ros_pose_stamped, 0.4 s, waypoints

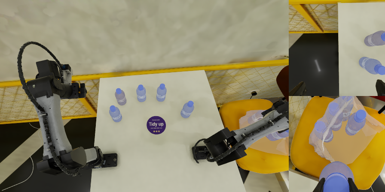R 83 -550 235, 18 -49 -85, -94 -33 0, 30. L 272 360 315, 46 1 -89, 2 -100 0, 93. Camera -119 46 919, 49 -1 -87, -7 -100 -3
right_pose: {position: {x: 0.0833, y: -0.5500, z: 0.2349}, orientation: {x: 0.785, y: -0.557, z: 0.223, w: 0.157}}
right_gripper: {position: 0.0304}
left_pose: {position: {x: 0.2716, y: 0.3596, z: 0.3148}, orientation: {x: -0.972, y: -0.008, z: -0.236, w: 0.001}}
left_gripper: {position: 0.0932}

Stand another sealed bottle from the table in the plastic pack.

right_pose: {position: {x: 0.0845, y: -0.6332, z: 0.1814}, orientation: {x: 0.748, y: -0.576, z: 0.264, w: 0.200}}
right_gripper: {position: 0.0000}
left_pose: {position: {x: 0.2716, y: 0.3595, z: 0.3148}, orientation: {x: -0.972, y: -0.008, z: -0.236, w: 0.001}}
